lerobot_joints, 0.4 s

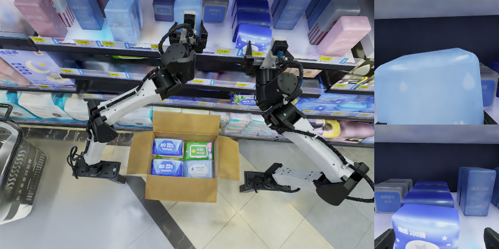R joints 43 68 71 11 42 -11, 338 -238 494, 98 0 18, 0 -100 2, 93. L joints -58 123 129 13 -56 18, 415 3 494, 98 0 18, 1 -100 -3, 74. Camera -149 -21 966, 39 1 -92, 7 -100 2
{"right_j1.pos": 43.4, "right_j2.pos": 68.4, "right_j3.pos": 70.8, "right_j4.pos": 11.4, "right_j5.pos": 42.4, "right_j6.pos": -10.7, "right_grip.pos": 99, "left_j1.pos": -57.6, "left_j2.pos": 122.8, "left_j3.pos": 128.8, "left_j4.pos": 13.3, "left_j5.pos": -56.4, "left_j6.pos": 17.8, "left_grip.pos": 78}

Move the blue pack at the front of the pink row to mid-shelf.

{"right_j1.pos": 43.4, "right_j2.pos": 68.4, "right_j3.pos": 70.8, "right_j4.pos": 11.4, "right_j5.pos": 42.4, "right_j6.pos": -10.7, "right_grip.pos": 100, "left_j1.pos": -57.6, "left_j2.pos": 121.8, "left_j3.pos": 127.3, "left_j4.pos": 13.9, "left_j5.pos": -56.4, "left_j6.pos": 17.8, "left_grip.pos": 100}
